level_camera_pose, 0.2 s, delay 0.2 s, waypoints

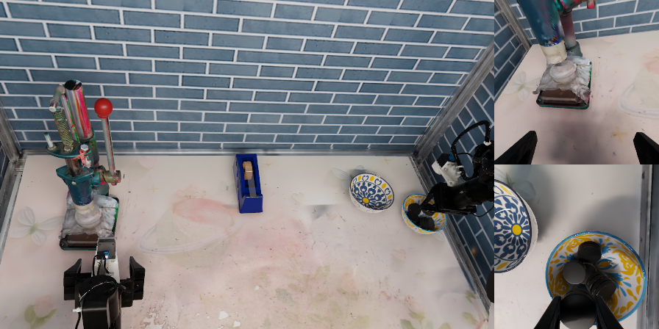R 589 795 570, -20 94 29, 98 18 9, 34. L -172 800 363, -21 40 89, 98 13 17, 96. Camera 888, 11 77 63, 99 -14 0
R647699392480594529598518509034 L457700341479540589598513517096

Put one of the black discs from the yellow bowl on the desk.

R652694383482592534596508527020
